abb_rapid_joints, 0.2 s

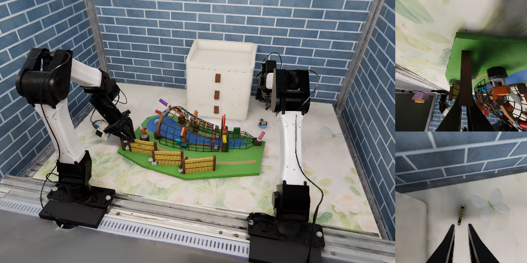R joints 8 140 112 -18 13 11, 631 -261 63, 69 -13 -71, -17 -98 1, 23. L joints 3 89 51 -56 33 -82, 232 228 77, -4 -55 -84, 100 -7 0, 8. Camera -467 -153 704, 77 15 -62, 20 -98 0
T_ROB_R: MoveAbsJ [8.2,140.4,112.2,-17.9,12.6,11.5], vmax, fine, tool0;
T_ROB_R: g_MoveTo 22.7;
T_ROB_L: MoveAbsJ [2.6,89.5,50.8,-56.0,32.7,-81.9], vmax, fine, tool0;
T_ROB_L: g_MoveTo 8.4;

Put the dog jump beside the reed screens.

T_ROB_R: MoveAbsJ [7.7,143.2,115.2,-18.2,12.3,11.1], vmax, fine, tool0;
T_ROB_R: g_MoveTo 21.5;
T_ROB_L: MoveAbsJ [2.6,90.2,50.2,-55.4,31.5,-82.0], vmax, fine, tool0;
T_ROB_L: g_MoveTo 0.0;
